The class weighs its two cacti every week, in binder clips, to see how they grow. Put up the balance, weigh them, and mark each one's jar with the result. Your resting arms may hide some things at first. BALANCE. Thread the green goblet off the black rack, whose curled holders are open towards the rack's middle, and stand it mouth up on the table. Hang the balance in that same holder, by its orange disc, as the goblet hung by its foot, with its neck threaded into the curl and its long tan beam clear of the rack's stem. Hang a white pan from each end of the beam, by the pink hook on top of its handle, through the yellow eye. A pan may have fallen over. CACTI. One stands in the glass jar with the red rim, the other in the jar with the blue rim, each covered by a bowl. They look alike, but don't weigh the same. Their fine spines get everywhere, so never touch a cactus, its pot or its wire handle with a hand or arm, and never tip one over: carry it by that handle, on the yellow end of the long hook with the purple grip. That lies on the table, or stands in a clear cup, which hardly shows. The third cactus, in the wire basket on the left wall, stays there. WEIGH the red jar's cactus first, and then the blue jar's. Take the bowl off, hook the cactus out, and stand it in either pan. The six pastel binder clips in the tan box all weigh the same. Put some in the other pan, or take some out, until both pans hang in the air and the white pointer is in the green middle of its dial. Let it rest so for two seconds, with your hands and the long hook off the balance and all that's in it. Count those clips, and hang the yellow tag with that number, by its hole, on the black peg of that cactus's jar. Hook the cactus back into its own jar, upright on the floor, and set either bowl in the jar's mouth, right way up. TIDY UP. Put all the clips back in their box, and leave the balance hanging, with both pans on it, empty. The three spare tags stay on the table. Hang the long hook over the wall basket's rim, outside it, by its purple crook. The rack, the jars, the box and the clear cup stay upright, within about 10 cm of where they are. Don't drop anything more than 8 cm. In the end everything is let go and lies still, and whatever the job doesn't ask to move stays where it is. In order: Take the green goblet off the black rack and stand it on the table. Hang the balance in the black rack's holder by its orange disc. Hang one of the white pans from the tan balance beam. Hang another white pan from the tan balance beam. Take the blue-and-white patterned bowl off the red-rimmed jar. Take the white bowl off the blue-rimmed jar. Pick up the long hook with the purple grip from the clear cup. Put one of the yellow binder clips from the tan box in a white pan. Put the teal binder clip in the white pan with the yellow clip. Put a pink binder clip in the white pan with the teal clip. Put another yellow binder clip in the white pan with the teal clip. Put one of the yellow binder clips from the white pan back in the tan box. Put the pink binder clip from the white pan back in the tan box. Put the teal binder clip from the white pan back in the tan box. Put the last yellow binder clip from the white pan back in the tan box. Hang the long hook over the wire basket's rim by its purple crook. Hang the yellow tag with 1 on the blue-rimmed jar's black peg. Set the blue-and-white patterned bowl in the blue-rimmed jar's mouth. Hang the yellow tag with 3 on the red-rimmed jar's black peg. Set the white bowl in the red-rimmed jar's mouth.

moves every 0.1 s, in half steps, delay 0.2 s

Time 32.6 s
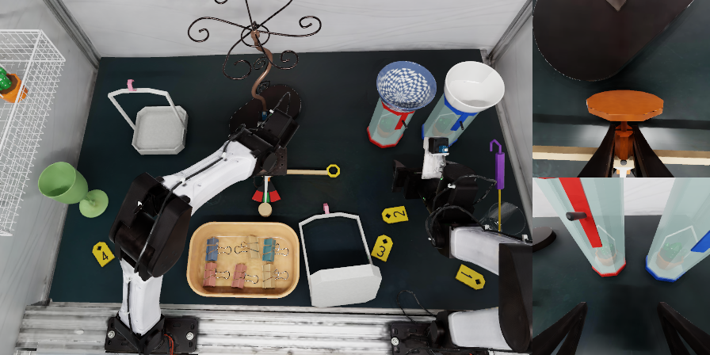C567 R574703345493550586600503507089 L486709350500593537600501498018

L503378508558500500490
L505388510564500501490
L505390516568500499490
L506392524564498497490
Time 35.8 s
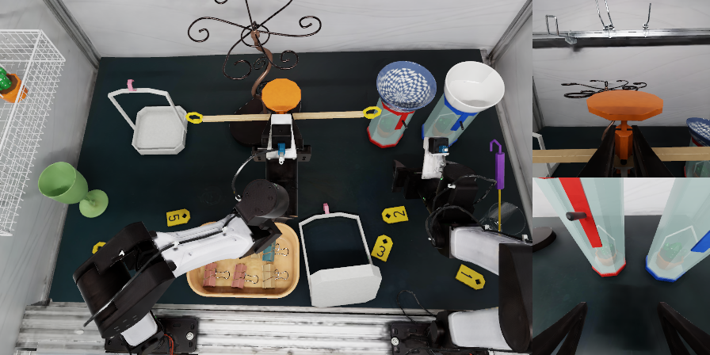C567 R574703345493550586600503507089 L498640346502475597600501499018

L498496498
L498496498
L498496498
L498496498
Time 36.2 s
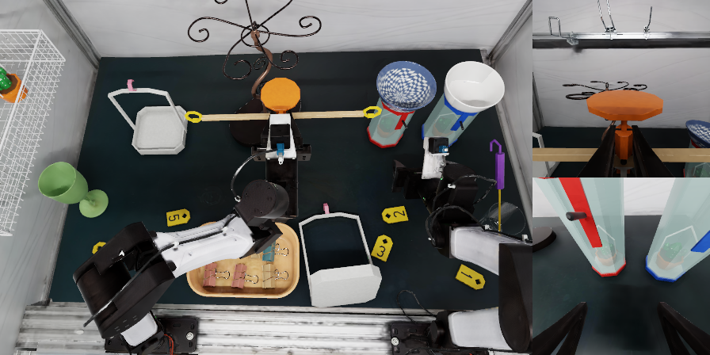C567 R574703345493550586600503507089 L497640346501475597600501499018

L498496498
L498496498
L498496498
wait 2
L502504502
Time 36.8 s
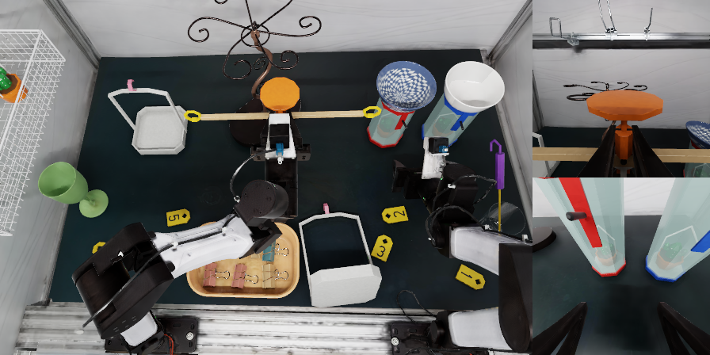C567 R574703345493550586600503507089 L497638346501474597600500499018

L502506502
L502506502
L502504502
L502504500
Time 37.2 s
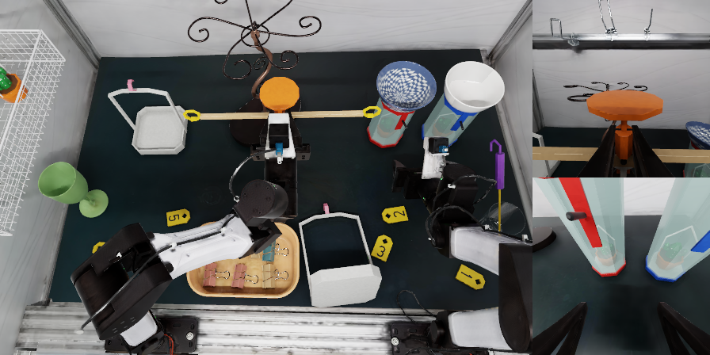C567 R574703345493550586600503507089 L497639346501474597600501499018

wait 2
L492504521
L483506539
L478506554
L475506564502500498490
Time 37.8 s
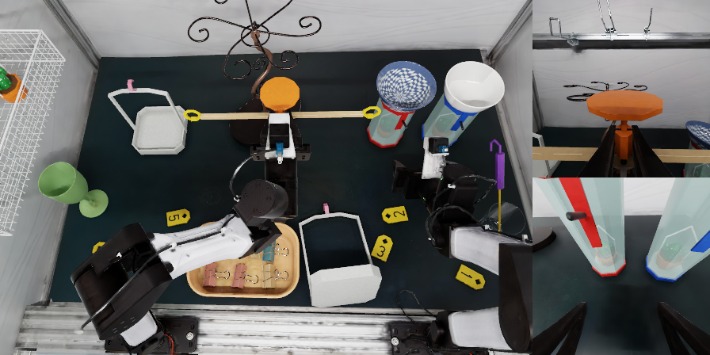C567 R574703345493550586600503507089 L497639347502475597600501498018

L481506566
L489510567500506496490
L493518563498506498490
L494518561498506500490
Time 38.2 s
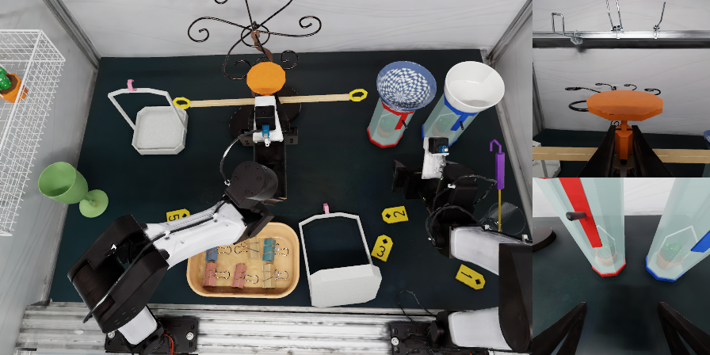C567 R574703345493550586600503507089 L491638356499474596600499501018

L496516554
L496514552
L493512547
L489512545
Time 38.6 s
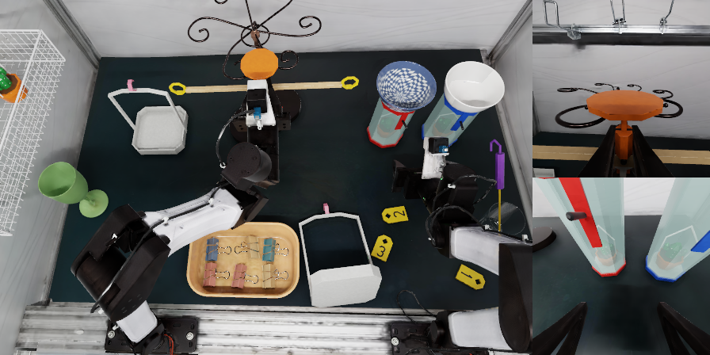C567 R574703345493550586600503507089 L488639364500475597600499500018

L483512539
L479512538
L476512534
L476510530
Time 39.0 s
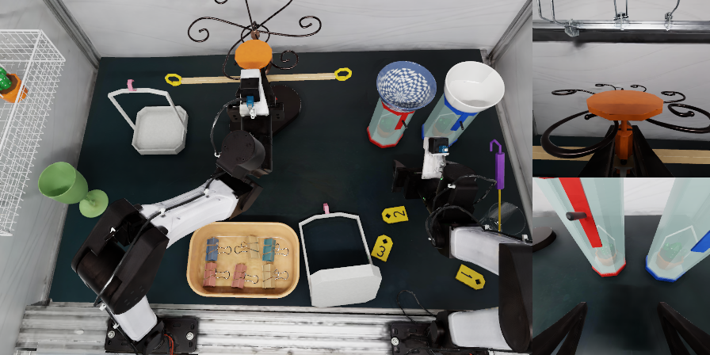C567 R574703345493550586600503507089 L485639369500475597600499499018

L480508522
L479508516
L479508508
L476508504
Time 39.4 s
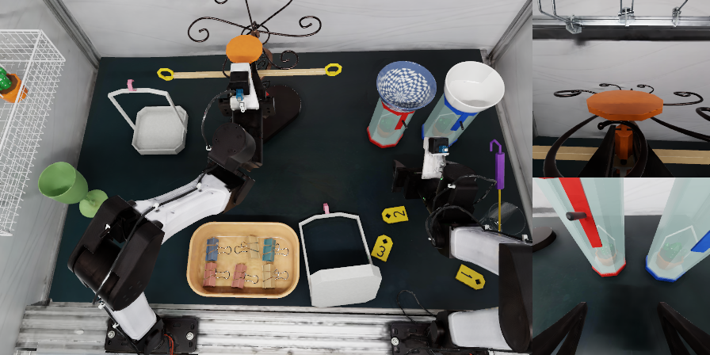C567 R574703345493550586600503507089 L481640372501475597600499499018

L474506496
L473498490
L475488484
L477484482506500496490
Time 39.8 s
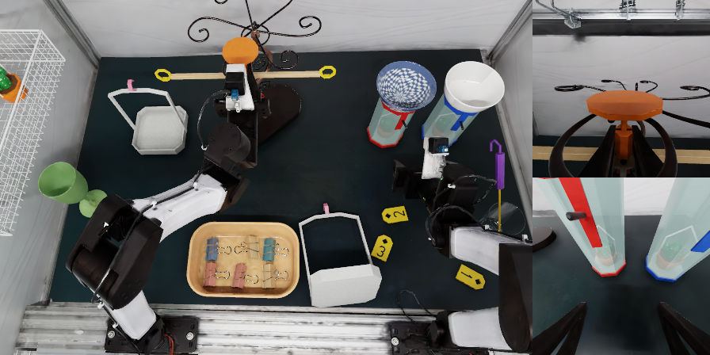C567 R574703345493550586600503507089 L478643372502477597600501498018

L478484478506500496490
L482488477506500496490
L484486475506500496490
L490482473508498493490
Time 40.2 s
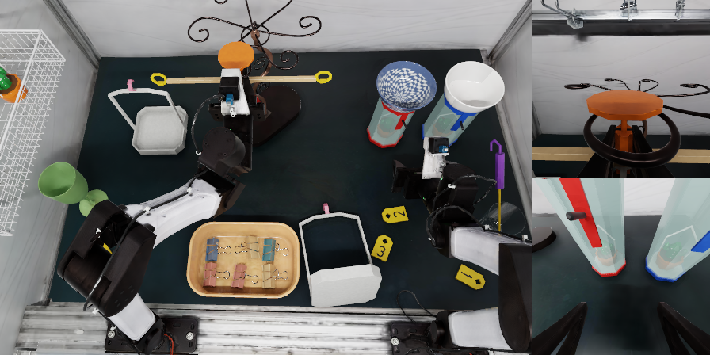C567 R574703345493550586600503507089 L476643369502478598600501498018

L492484473508498493490
L494484472508498493490
L500484472506498496490
L504484474506498496490
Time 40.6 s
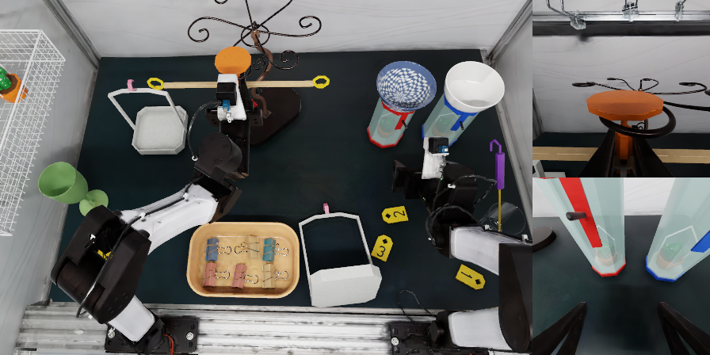C567 R574703345493550586600503507089 L476643366502478597600501498018

L514484479506498496490
L517486485506498496490
L505488492506496498490
L500490498506494498490
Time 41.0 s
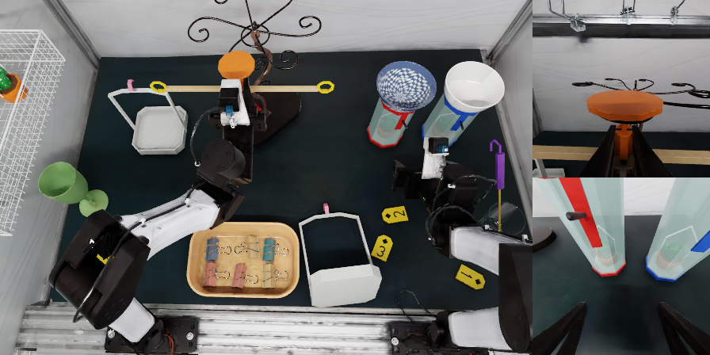C567 R574703345493550586600503507089 L479642364503478597600500496018

L502492500506494498490
L502498500506496496490
L502504502506496496490
L500508504506496498490
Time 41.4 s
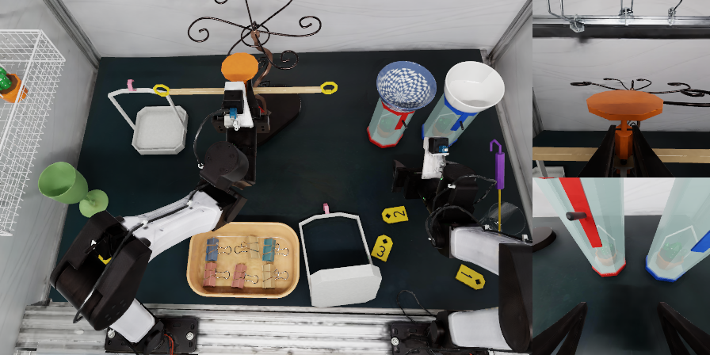C567 R574703345493550586600503507089 L480642363503477597600500497018

L498510504504496498490
L498508504
L498504502
L498506504
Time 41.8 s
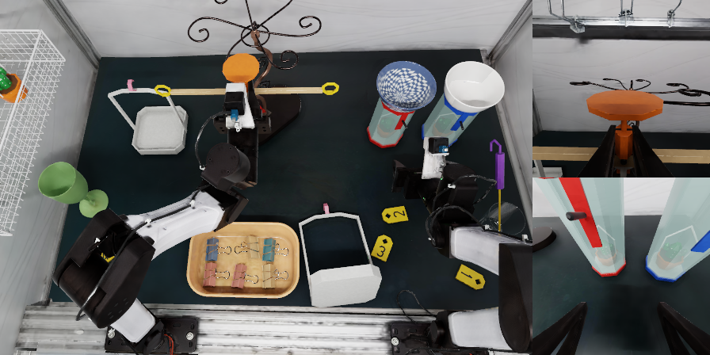C567 R574703345493550586600503507089 L480642363503476597600499497018

L498506504
L498506504
L500504502
hold
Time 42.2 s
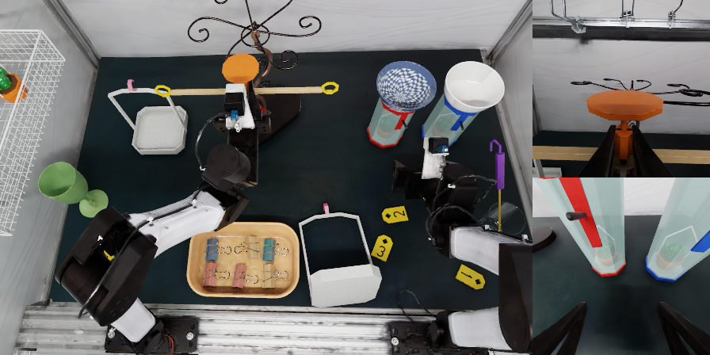C567 R574703345493550586600503507089 L480643363502475597600498498018

hold
hold
hold
L500504502
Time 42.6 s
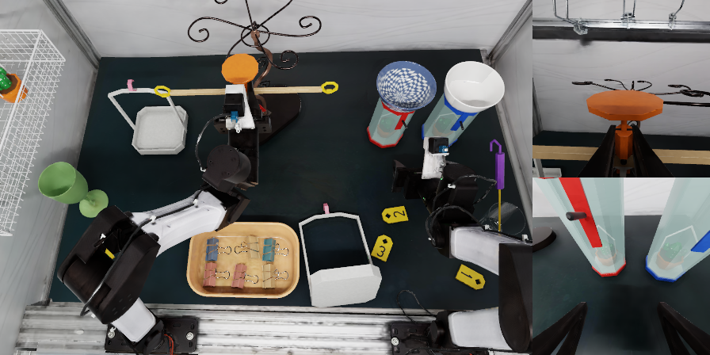C567 R574703345493550586600503507089 L479643363501474597600498499018

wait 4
R487506489491488493460 L500504502498500502528
R474510478483476485460 L502504502498500500528
R468510474479472482468 L502504502498500502520
R468502478481472481488 L500508502
R466502480483472483494 L500510502
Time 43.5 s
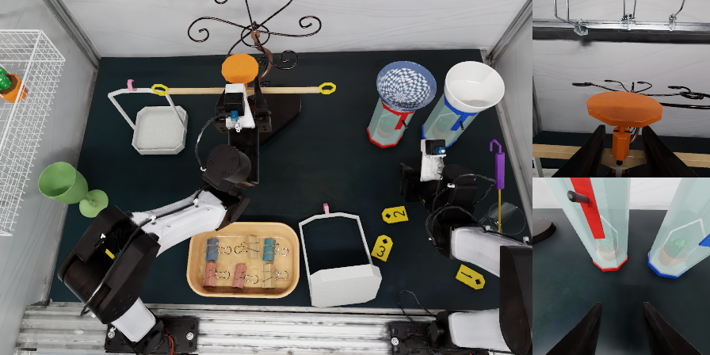C567 R573704343490555583599499512044 L480642363501474597600498499044

R466508478481472485500 L500510502
R458508469477468482500 L500510472
R447504464472464478500 L500510444
R439496458470460476500 L498508418
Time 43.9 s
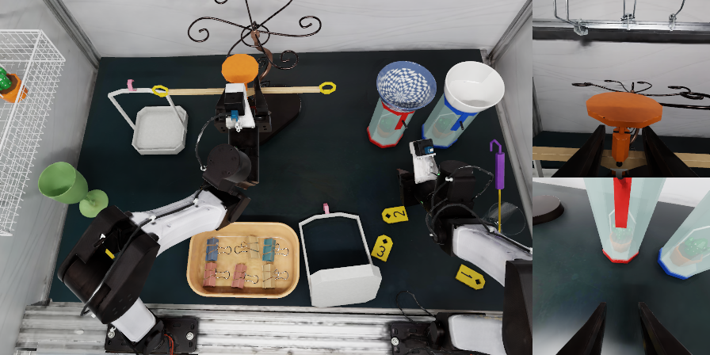C567 R569705340486564576597493524039 L480642363501474597600498499044

R436496453468458474500 L493492404
R436496445464460473500 L476482414506496500493
R435494437462460473500 L462480423506494502493
R439490436462462473500 L434492455505494514500
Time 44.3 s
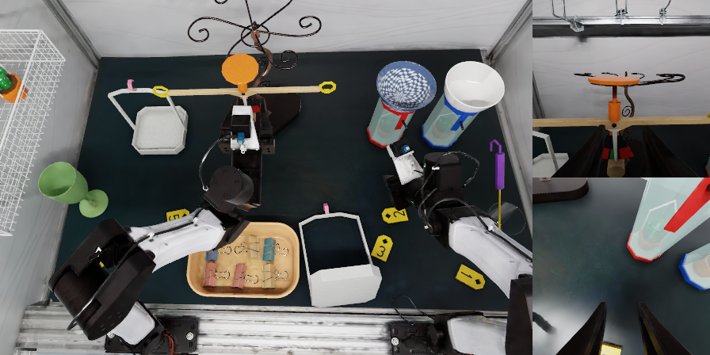C567 R558703336478574564588487545039 L482646351504478597600502496042

R445486436462466473500 L418502482504494524500
R464492445468476476500 L431504495502496524500
R470496448468476478500 L430508505502498528500
R474502448466478476500 L436516505499502534500
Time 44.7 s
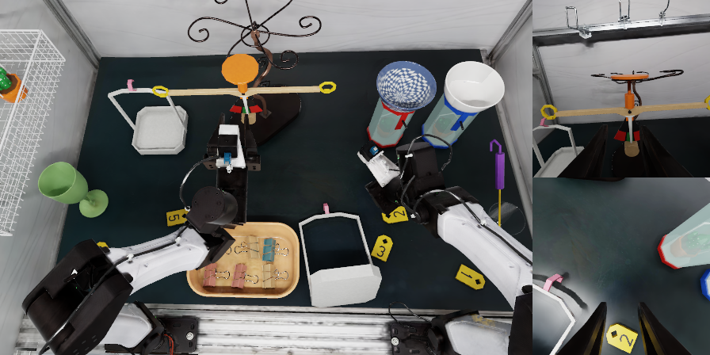C567 R547699330476584549577486563039 L471647347501478598599511501038

R472502452468478478500 L440520502499504534500
R473500456468476478500 L434520503499504536500
R479502455468474476500 L436520501499506538500
R483502459468476478500 L438522501497506536500
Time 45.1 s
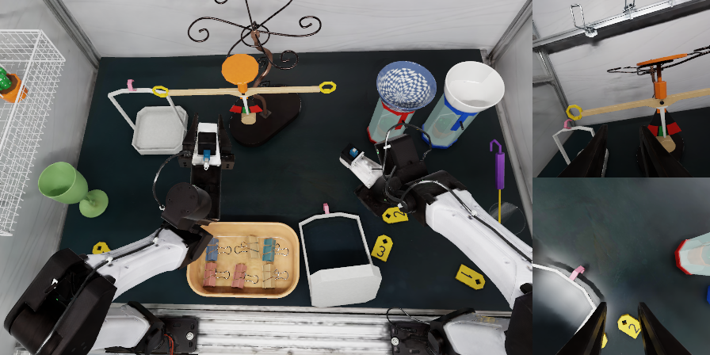C567 R541697326478591536568487572039 L459651349502480598596526503038

R487504459468474478500 L436520499497506536500
R491508459468474478500 L438522499497506536500
R493508460468474478500 L438524497497506536500
R495510460468472478500 L438526497497506538500
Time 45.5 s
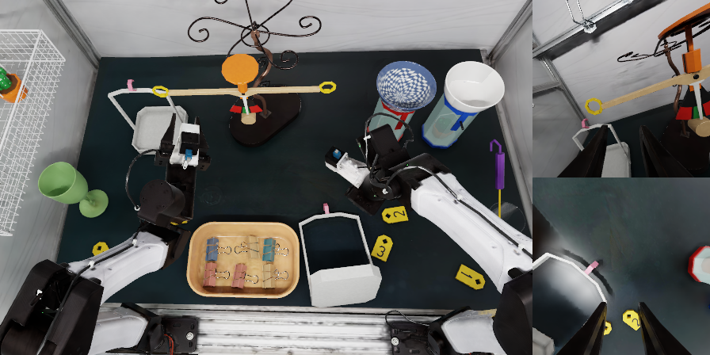C567 R537696324483596524558491581039 L446655351504484599590543504038

R499510462468472478500 L437526495497506538500
R501512464468472478500 L435522495499506536500
R503512466472474480500 L436522497499504536500
R505510465475476482500 L438524501497504538500
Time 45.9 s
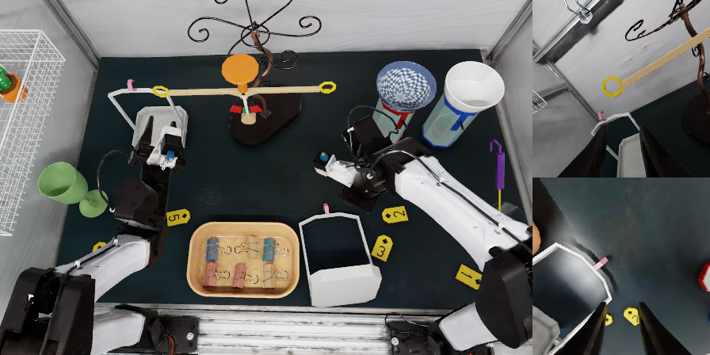C567 R535698322489599510547496588039 L430660352504489599580560504038

R507508465477480484500 L442528502497504538500
R508508469477480484500 L440528508495504538500
R508508469477480484500 L441524514497504540500
R508508471477482486500 L449512516501504538500
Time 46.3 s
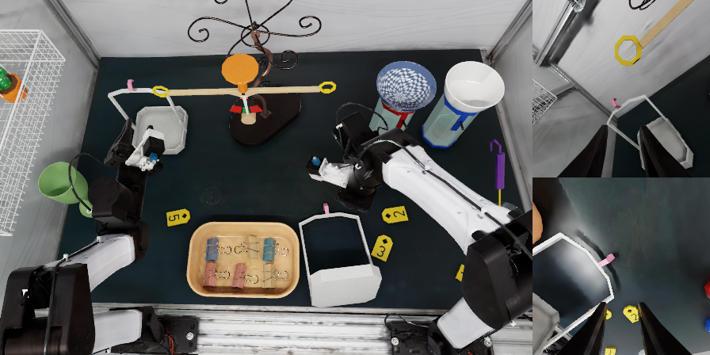C567 R534699321493600503540500592039 L419665353503494600570572502038

R510510469473478482500 L454502531503504540500
R510512467470474480500 L459496537503504540500
R510514467468472478500 L461492541505502538500
R511510465475478482500 L471494536503500534500
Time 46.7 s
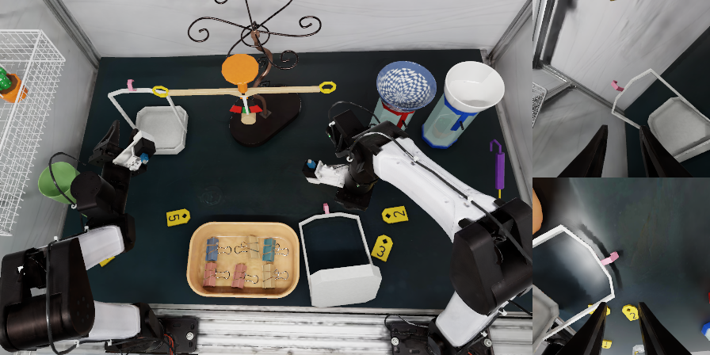C567 R534700321498600496532505595039 L409670358503499600556583499038

R513502465479486488500 L482500533500500528500
R516496467485490491500 L488500529500500522500
R512496471487494493500 L488500525499500518500
R510496473487494493500 L490502521499500514500
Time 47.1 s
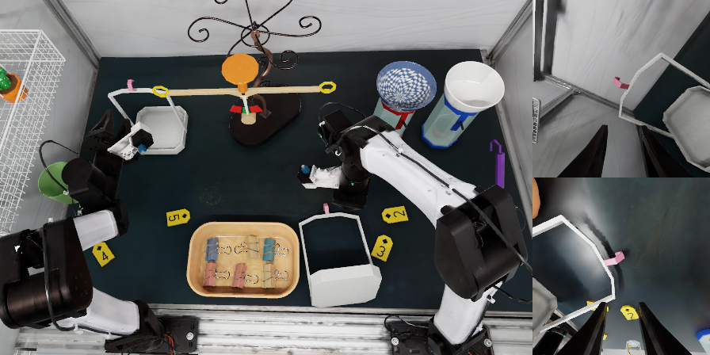C567 R534702320503599490525509596039 L405670364503499600543590500038

R510496473487496493500 L489502517501500512500
R510496477489496493500 L489500515501498510500
R507496483492498495500 L489500515501498508500
R505498492494498496500 L487496515501498508500
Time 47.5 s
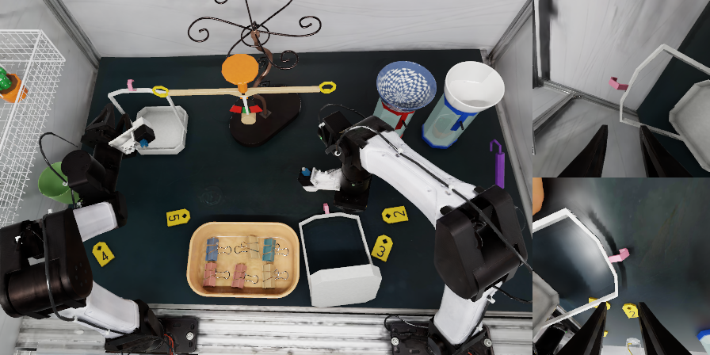C567 R534702318505599487524511596039 L404671368503500600537593498038

R502500496 L489496511500498506500
L490498507
L492500501
L492498501
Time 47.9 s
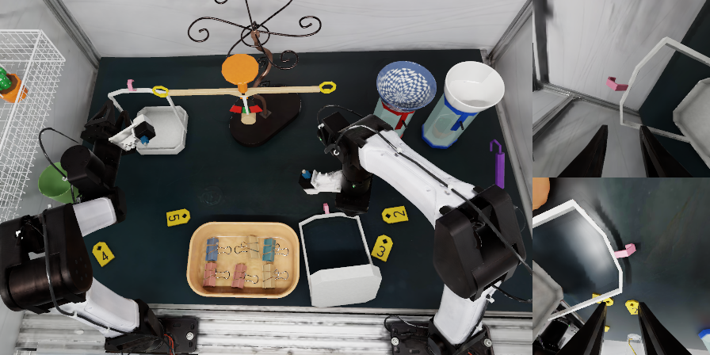C567 R535701316507599484523514596039 L403671369503501600534594498038

L492498501
L494496500
L494496500
L496496500
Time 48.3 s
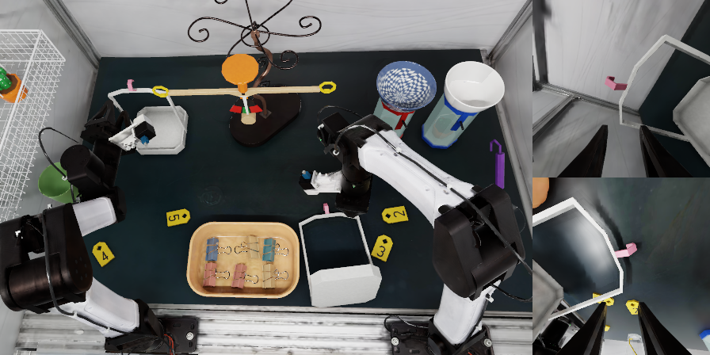C567 R535701316507599484523514596039 L403671370503501600534594498038

L498496500
hold
hold
hold
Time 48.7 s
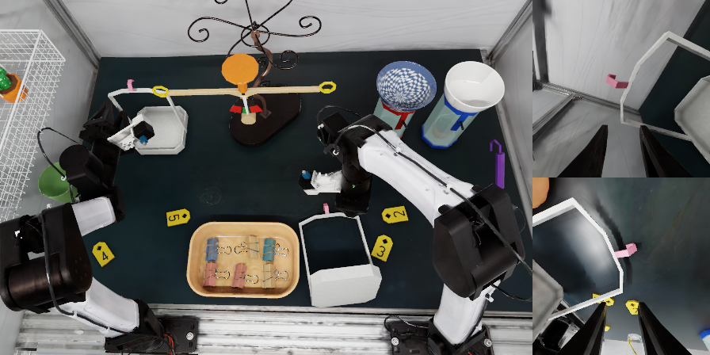C567 R535701316507599484523514596039 L402671370502501600534594498038

R496522498
R494540494
R494544494502500502500
R495548492
R496542496
R496538498
R496534498
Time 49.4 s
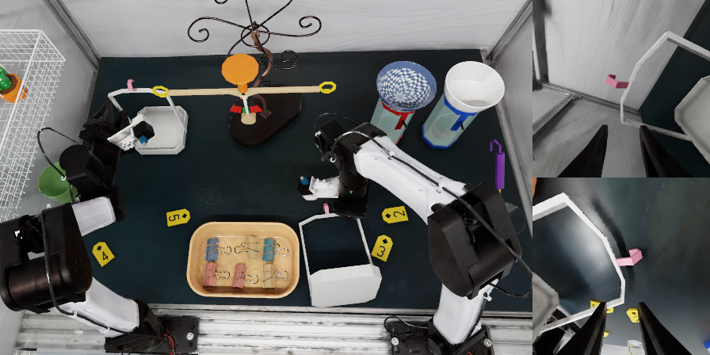C567 R534707315507599485522514597039 L402671370502501600534594498038

R498530498
R500528496
R502528494
R502528494
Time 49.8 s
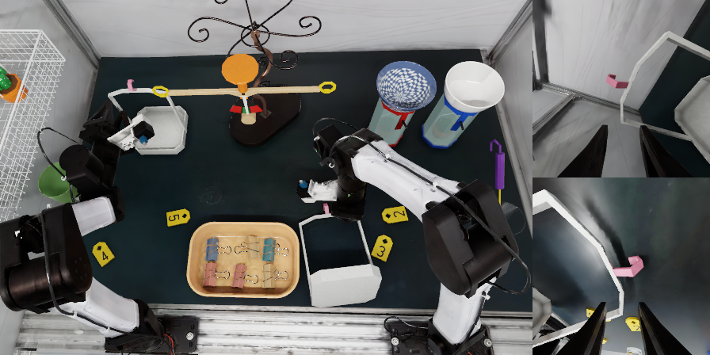C567 R534711315506599485521513597039 L402671370502501600534594498038

R502526494
R500520494
R502514494
R502510494
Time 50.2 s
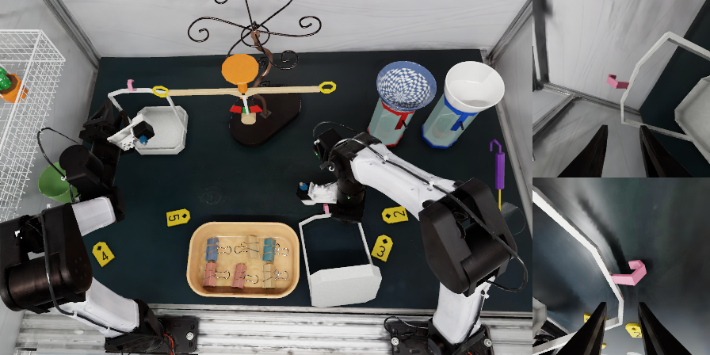C567 R534713315506599486521513597039 L402671370502501600534594499038

R502510494
R504510494498504500462
R504510494498504500462
R502508494498502500484
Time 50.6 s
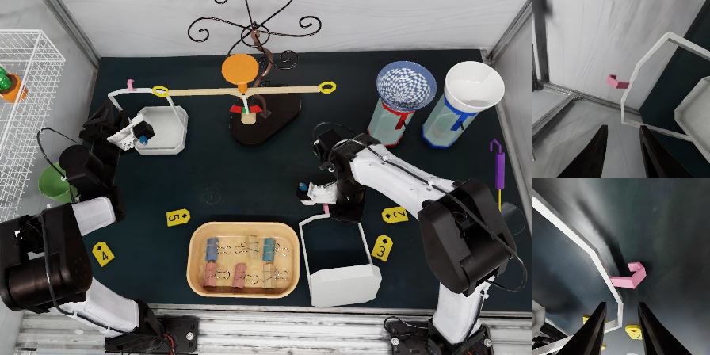C567 R534714315506599486521512597017 L402671370502501600534594499038

R504506498
R504506498
R504506498
R504506498
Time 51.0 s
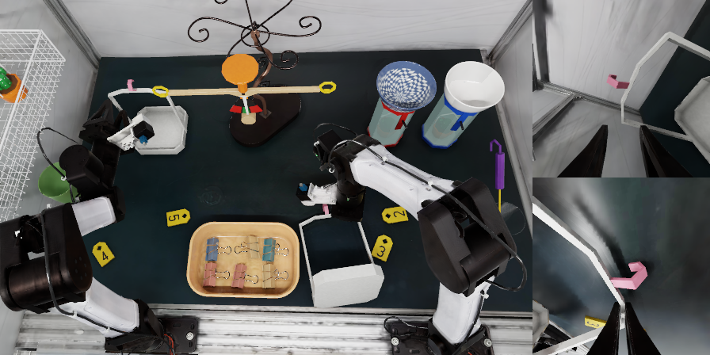C567 R534714314506599485523514596005 L402671370502500600534594499038

R504506498
R504506498
R504506498
R504506498
R504506498
R504506498
R504506498
R504506498
R504506498
R504506498
R504506498
R504506498
R504486498
R504468498
R504446500504500500496
R506424502506500502496
R503398514519498507496
R502380524529496512496
R503374534539496515497
R505376540545494515497
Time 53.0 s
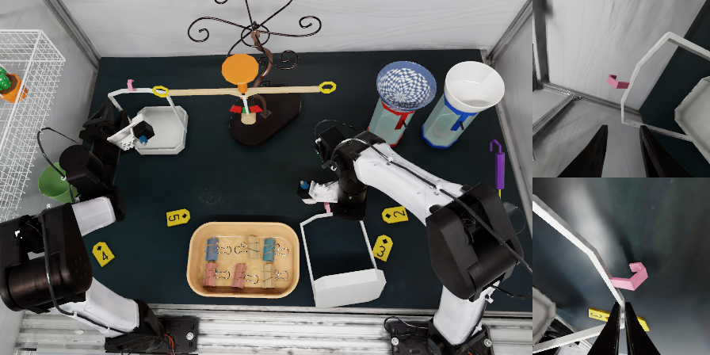C567 R534706315504599490522509597004 L402671370502500600534594499038

R503380542549492514497
R501384544553492516497
R501392546557490514497
R501400544557490514497
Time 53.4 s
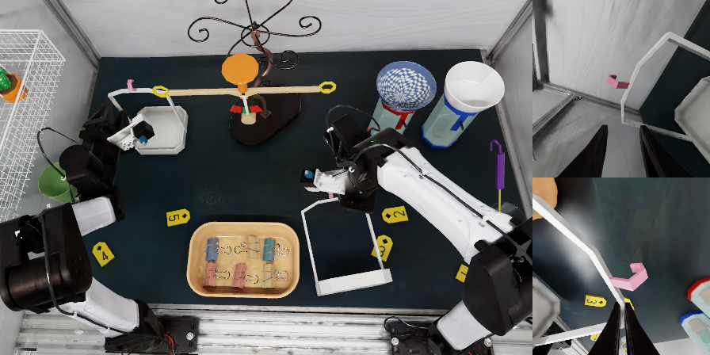C567 R534690320497599512519489597004 L402671370502500600534594499038

R501408542557492512497
R499410544559492510497
R495410546563492509497
R491408547565492509497
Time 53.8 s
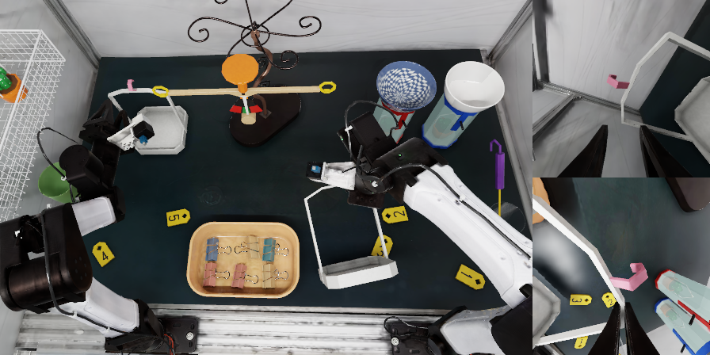C567 R536680324492593535517467593004 L402671370502500600534594499038

R489410547567492511497
R488408549569494511497
R488410551569496511497
R486406551571498511497
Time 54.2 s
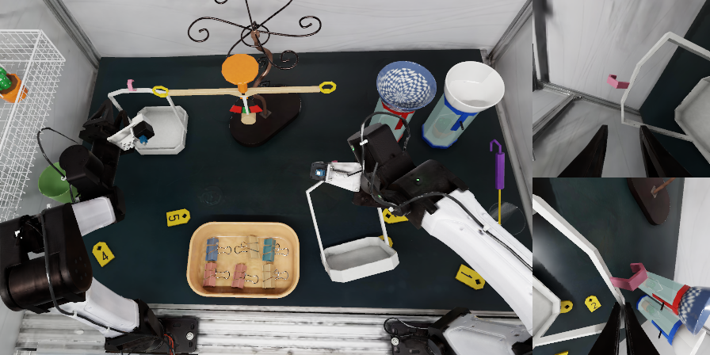C567 R536674327489582556514446583004 L402671370502500600534594499038

R486406553573500511497
R488404551575502512497
R488402553577504512497
R492406553577508512497
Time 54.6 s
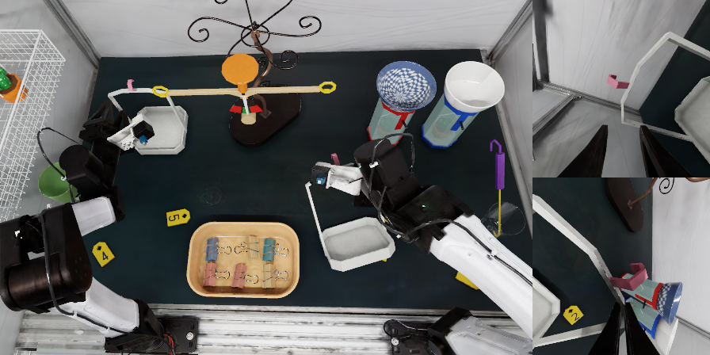C567 R534671330486566574512427568004 L402671370502500600534594499038

R496410552577512512497
R500414548577516512497
R501418546575520514497
R503420542571522515497
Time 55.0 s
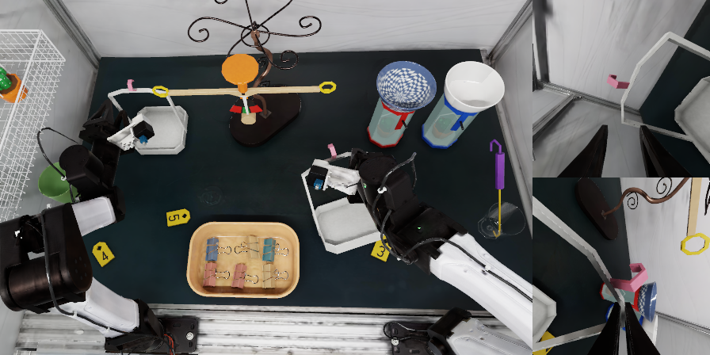C567 R533667336485542590515411544004 L402671370502500600534594499038

R503422542570526519496
R505424536568528521496
R507424534564528525496
R510422529560528528497
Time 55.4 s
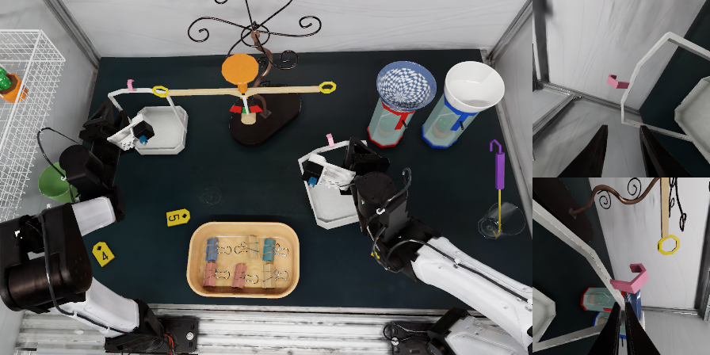C567 R532666342492517598520404518004 L402671370502500600534594499038

R512418529552522528497
R512416525544518527497
R512410521540512525497
R512410521534510524497
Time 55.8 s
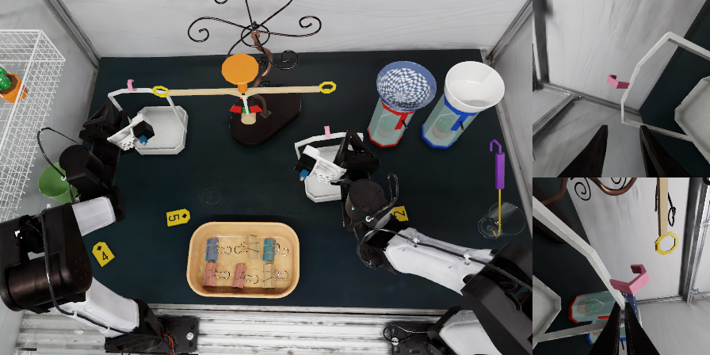C567 R531667346501502600523403502004 L402671370502500600534594499038

R510410523530508522497
R510416525528506520497
R510424525525506518497
R506432522521504516497
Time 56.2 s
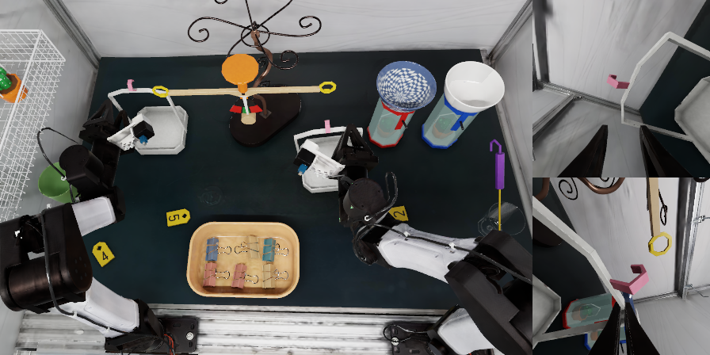C567 R532664349503496600526404495004 L402671370502500600534594499038

R503434516521502516497
R503430510521502516497
R505434508521502516497
R503434508521502516497
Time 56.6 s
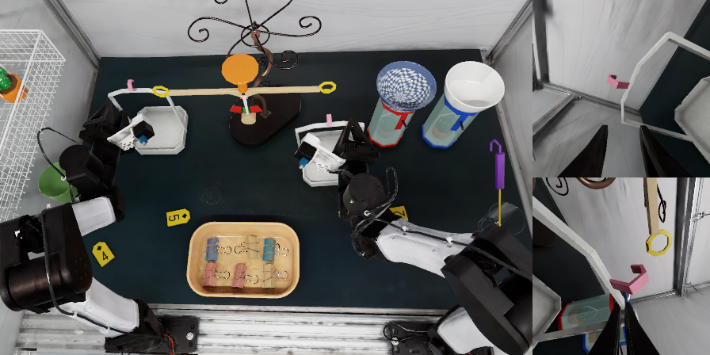C567 R532664351505496600526404495004 L402671370502500600534594499038

R503434508521502516497
R502440506519502515497
R504458502513500511497
R504478500506500506497
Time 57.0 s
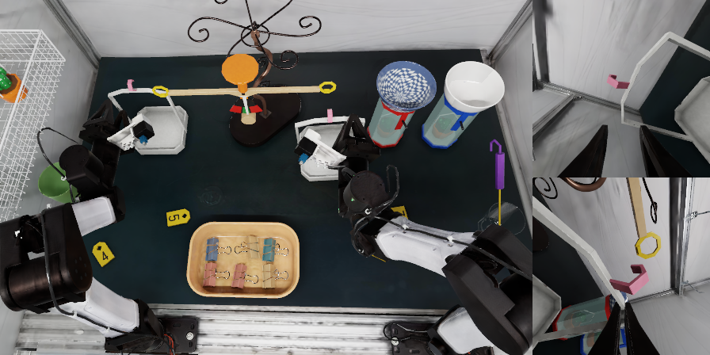C567 R532658352506489599531406488004 L402671370502500600534594499038

R504488498
R500490498
R500492498
R500492498
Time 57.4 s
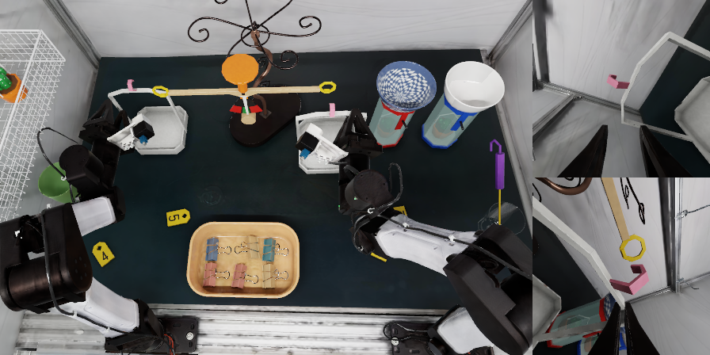C567 R533657352506488599532406487004 L402671370502500600534594499038

R500492498
R500494498
hold
hold
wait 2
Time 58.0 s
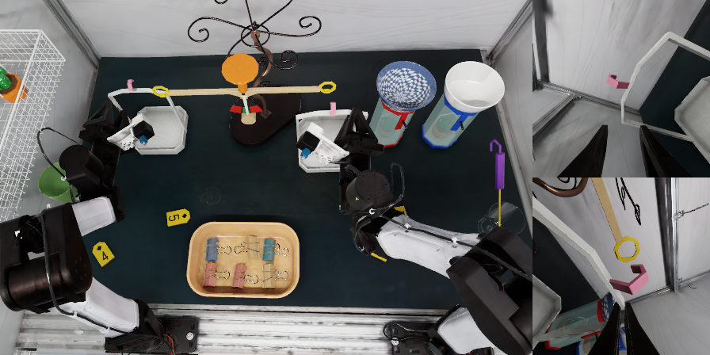C567 R533656352506487599533407486004 L402671370502500600534594499038

hold
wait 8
R492500505494500502497
R488498507488500505497
R486496507486500505497
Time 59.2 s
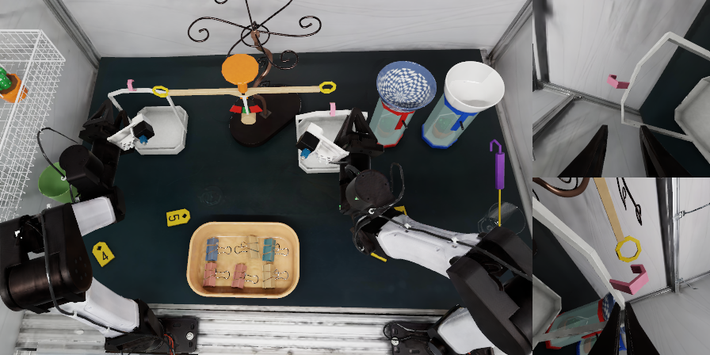C567 R532656352506489599533406488004 L402671370502500600534594499038

R493496509486500505497
R493504509488500503497
R493510513490500501497
R497510514492502501497
